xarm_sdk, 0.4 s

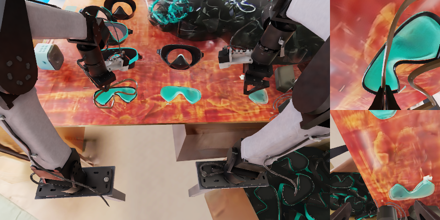R 264 -302 137, -1 0 -100, 96 -28 -1, 91. L 316 178 45, -1 0 -100, -76 -65 1, 4. Camera -85 -3 555, 51 -6 -86, -6 -100 3
right.set_servo_cartesian([263.5, -302.1, 137.1, -179.3, 0.2, 73.6])
right.set_gripper_position(842)
left.set_servo_cartesian([315.8, 178.2, 44.6, 179.5, 0.6, -49.5])
left.set_gripper_position(35)

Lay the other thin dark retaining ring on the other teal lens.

right.set_servo_cartesian([262.3, -307.7, 140.1, -179.9, 0.1, 75.5])
right.set_gripper_position(848)
left.set_servo_cartesian([324.2, 102.7, 51.7, 179.6, 0.1, -64.2])
left.set_gripper_position(0)
